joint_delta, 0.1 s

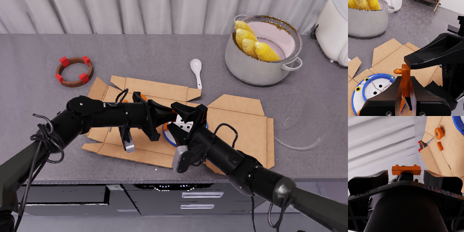R joints 42 81 -36 -3 -32 -69, 311 -14 183, 74 67 -12, -30 16 -94, 65. L joints -22 94 -65 -75 48 -97, 321 -4 181, 23 -88 -41, -91 -34 23, 10. Camera -8 -2 711, 52 -2 -85, -3 -100 0

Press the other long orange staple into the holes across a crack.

R500500500500500500460 L500500500500500500490
